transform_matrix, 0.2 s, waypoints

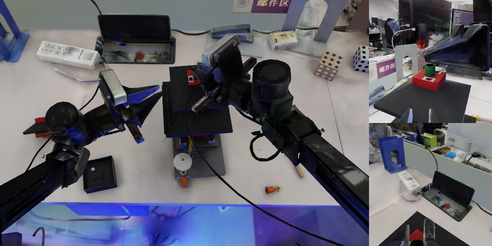R 435 -26 305, 70 69 -21, 70 -71 -1, 13. L 398 62 276, 47 -87 12, -88 -47 0, 18. Camera 0 -2 862, 48 1 -88, -1 -100 -1
right matrix: 0.156 0.701 0.696 0.435 0.145 -0.713 0.686 -0.026 0.977 -0.006 -0.213 0.305; gripper: 0.013
left matrix: -0.057 -0.880 0.471 0.398 0.108 -0.475 -0.874 0.062 0.993 0.001 0.122 0.276; gripper: 0.018

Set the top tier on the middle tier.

right matrix: 0.165 0.700 0.695 0.435 0.152 -0.714 0.684 -0.026 0.975 -0.008 -0.224 0.300; gripper: 0.002
left matrix: -0.057 -0.881 0.471 0.397 0.108 -0.474 -0.874 0.062 0.993 0.001 0.122 0.276; gripper: 0.017
